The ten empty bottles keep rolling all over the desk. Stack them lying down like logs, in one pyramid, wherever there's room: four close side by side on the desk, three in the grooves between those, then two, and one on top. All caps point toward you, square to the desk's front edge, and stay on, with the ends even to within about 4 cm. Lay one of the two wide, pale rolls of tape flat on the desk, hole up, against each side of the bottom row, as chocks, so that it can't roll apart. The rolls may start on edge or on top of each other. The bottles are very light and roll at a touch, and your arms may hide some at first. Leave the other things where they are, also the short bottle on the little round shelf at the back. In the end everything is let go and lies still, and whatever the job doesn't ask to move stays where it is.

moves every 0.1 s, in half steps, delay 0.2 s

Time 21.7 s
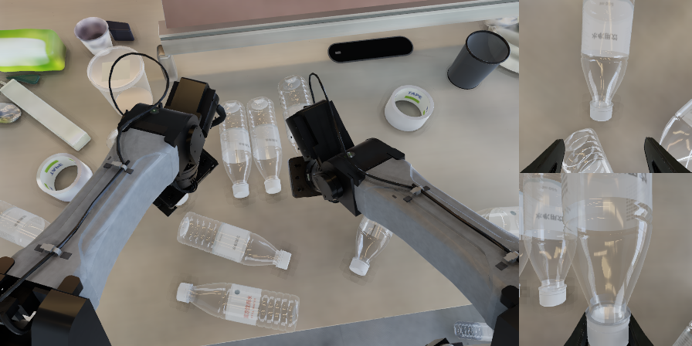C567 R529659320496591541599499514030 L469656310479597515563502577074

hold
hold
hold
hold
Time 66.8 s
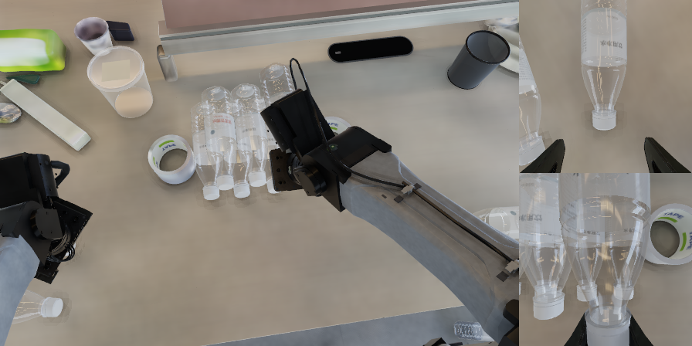C567 R520653321493590544599500514030 L418661286460590516537500593074

R497542493 L494568497494506497500
R499526494 L495546495496504497500
R499518494 L495528495496500497500
R499512494 L495510495
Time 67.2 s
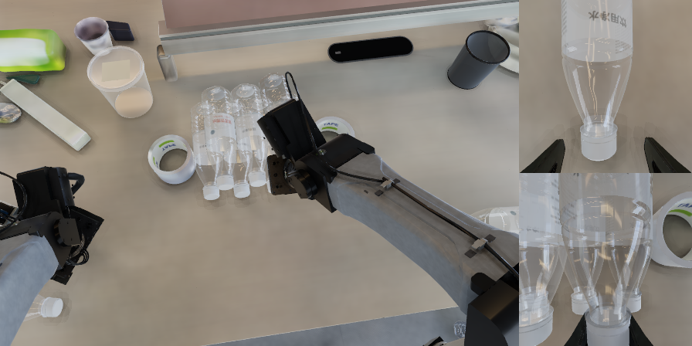C567 R520659321494591542599500514030 L417671287460590516538501593074

R499508494 L494504497
R499506492 L494500499
R499506494 L494500499
R499506494 L494500499
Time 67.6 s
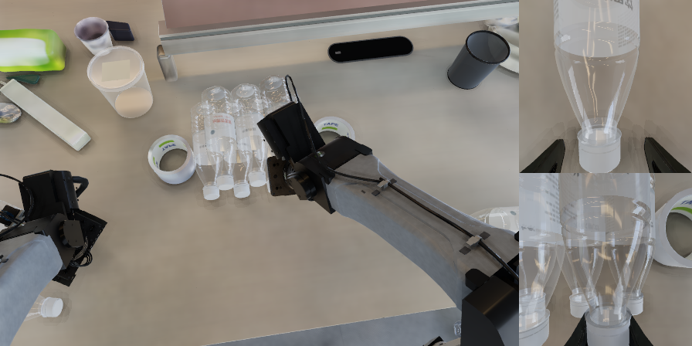C567 R520661321495591542599500513029 L417674286460591514538502592074

R499504494 L494500499
R501504494 L494500499
hold
hold
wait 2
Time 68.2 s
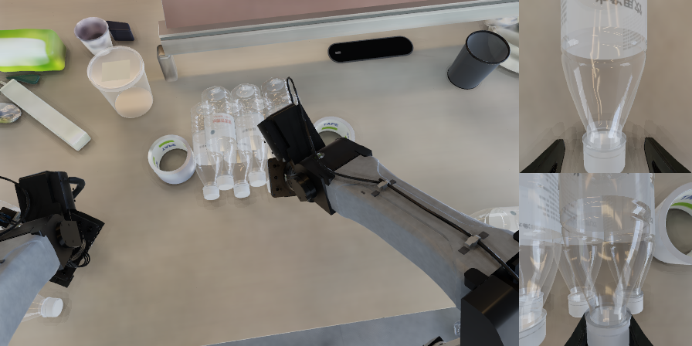C567 R521661321495591541599500512029 L417674286461591514537502593074

hold
hold
hold
hold
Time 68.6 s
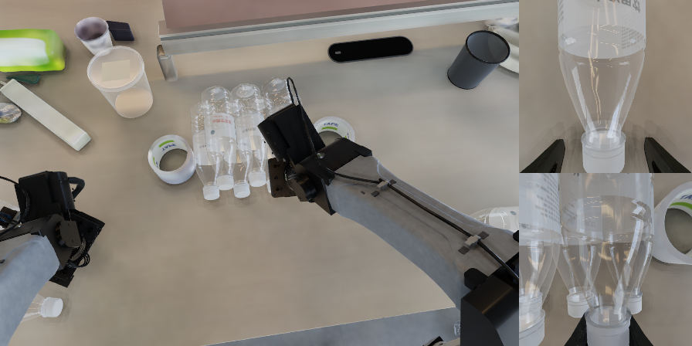C567 R521661321495591542599500512029 L417674286461591514538502593074

R498498500500498498527 L500498502502500500460
R498498500500498500527 L500498502502500500460
R498498500500498500518 L500498502500500500463
L500500500500500500481
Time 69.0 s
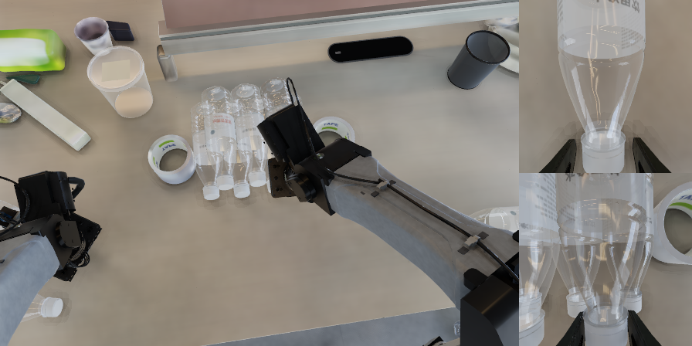C567 R521661321496591542599499512055 L417674286461591515538501593035

L500500500500500500486
L500500500500500500486
L500500500500500500486
R495456503508500503500 L496458513508502503490
R490410508513500506500 L491418527515502505490
R497376506517508509500 L514392535517510505490
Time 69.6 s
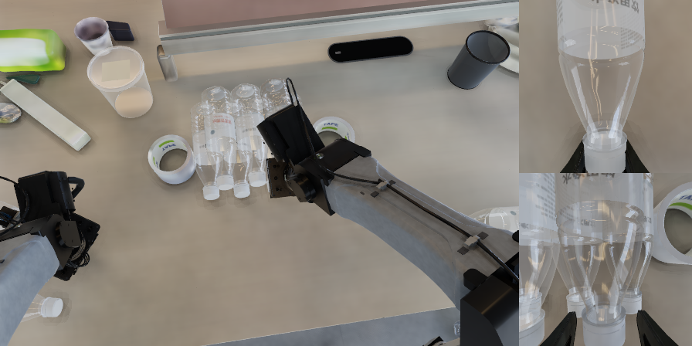C567 R521661320496591542599499512056 L417674286461591514538501593030

R500348512522518514500 L533378544519516505490
R534382478517538509500 L577386546515530505490
R564422446510556504500 L615398551512544502490
R585460422507570505500 L639402555512552502490
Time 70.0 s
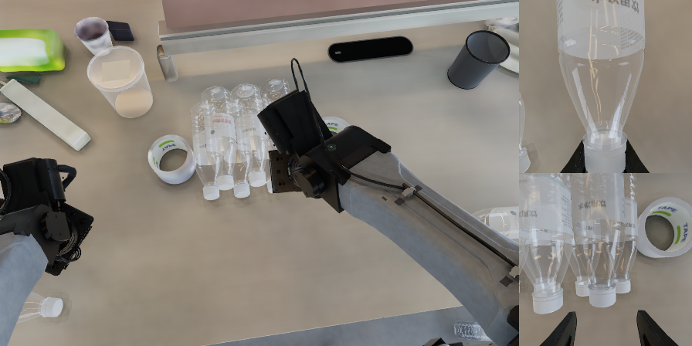C567 R522648318497590543600499508056 L420662288462591518542500591030

R596484413509578508500 L649402555512556502490
R608496417509584506519 L653416555508558501490
R612498426509586506519 L655428554504560501490
R616498441510584504508 L655430552502560500490
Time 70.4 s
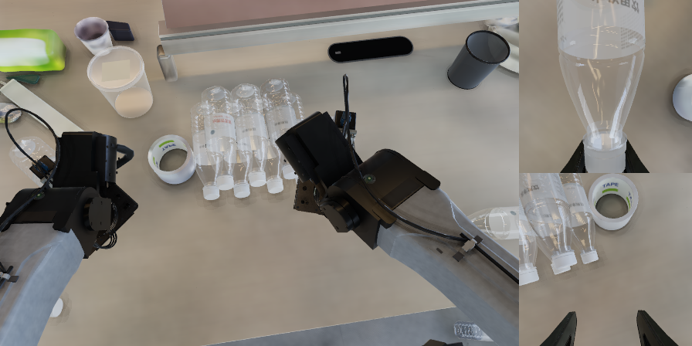C567 R536642304511590542598499478061 L442650295469591528567500574030

R619500448510582504500 L658434546500560500490
R624500463508582501500 L658428546502562500490
R627500472506580501500 L658424546504562499490
R629504492504580499500 L653434543504558499490
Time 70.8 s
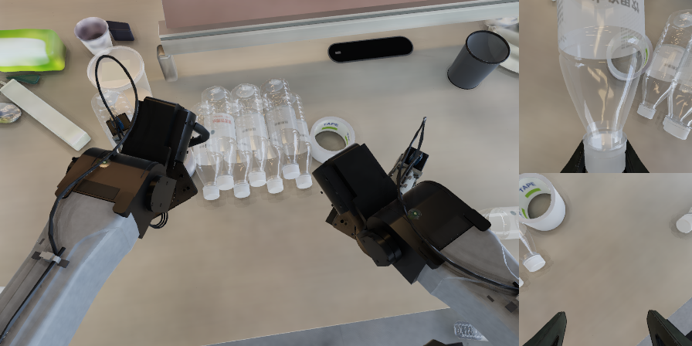C567 R554643293526590535582499442074 L467639303480591536588501548030

R631506505502578498500 L649444540504554499490
R639500520505578497500 L612492524500540502490
R640492535507578497500 L575534511498528502490
R634492548511572498500 L530542505498512502490
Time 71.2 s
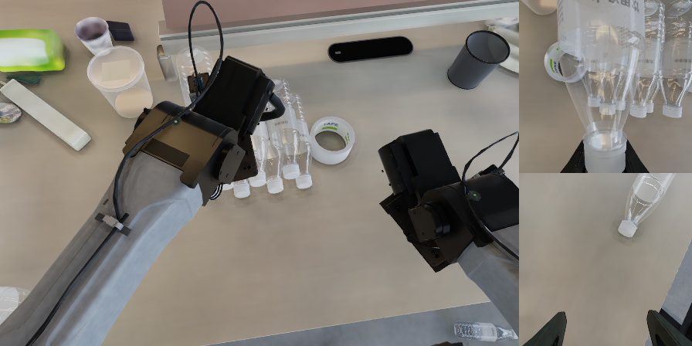C567 R576645291539590521549499413074 L491630311492591542598500520030

R629502549511566496500 L502536500497504504490
R590536522503544496500 L497524495
R551560499496526497500 L501516494
R514550492496510501500 L501512494
